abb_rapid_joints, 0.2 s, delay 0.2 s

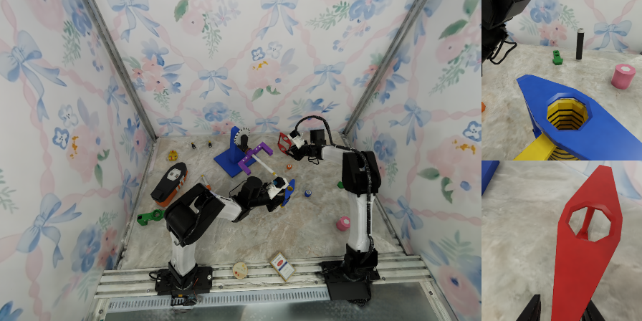R joints 3 135 95 -6 -30 -27, 582 -192 43, 58 53 -62, 68 -74 0, 33. L joints -46 107 44 45 26 9, 271 -94 127, 25 -93 -26, -96 -27 1, 29. Camera -123 113 859, 62 -3 -78, -5 -100 1
T_ROB_R: MoveAbsJ [2.9,135.2,95.2,-6.0,-30.0,-27.4], vmax, fine, tool0;
T_ROB_R: g_MoveTo 32.7;
T_ROB_L: MoveAbsJ [-46.5,106.8,44.2,45.0,26.1,8.7], vmax, fine, tool0;
T_ROB_L: g_MoveTo 29.1;

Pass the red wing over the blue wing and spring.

T_ROB_R: MoveAbsJ [2.9,135.2,95.2,-6.0,-29.9,-27.4], vmax, fine, tool0;
T_ROB_R: g_MoveTo 0.0;
T_ROB_L: g_MoveTo 0.1;
